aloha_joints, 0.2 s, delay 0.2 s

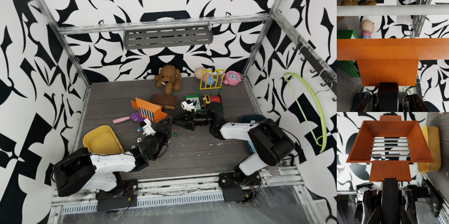R joints 29 86 33 53 -60 90, 238 -2 233, 1 100 -1, -2 -1 -100, 20. L joints -67 71 22 49 -34 -90, 239 26 236, 86 -50 -1, 0 -1 100, 45. Camera -181 50 940, 56 -3 -83, -8 -100 -2
[-1.171, 1.244, 0.385, 0.860, -0.596, -1.564, 0.53, 0.513, 1.493, 0.568, 0.924, -1.043, 1.569, 0.23]

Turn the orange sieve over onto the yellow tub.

[-1.371, 0.956, 0.255, 0.697, -0.799, -1.574, 0.53, 0.508, 1.699, 0.744, 0.944, -1.117, 1.388, 0.00]
